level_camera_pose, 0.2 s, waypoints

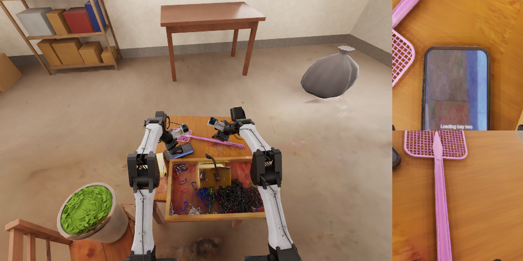R 100 742 664, -61 68 41, 34 -24 91, 56. L -111 758 586, 44 88 20, 41 0 -91, 95. Camera 827, -1 73 68, 100 1 0
R525685416439568541534476591056 L472689396544588520541500409095

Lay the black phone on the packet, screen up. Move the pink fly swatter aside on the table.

R523687415437567538532479592056 L473689396545587518540498409095
